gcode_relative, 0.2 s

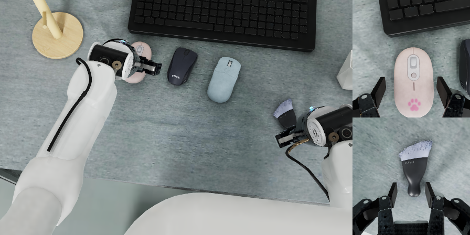R 372 -213 22, 19 10 -98, 45 -89 0, 51. L 514 155 24, 41 -9 -91, -22 -98 0, 78. Camera 94 25 981, 29 2 -96, 8 -100 0

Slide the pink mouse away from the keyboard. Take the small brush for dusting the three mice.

T1 G91 G1 X0.3 Y-1.2 Z-4.1 A-0.2 B0.0 C0.0 S49.8
T2 G91 G1 X0.3 Y-0.2 Z-4.6 A0.0 B0.0 C0.0 S74.9
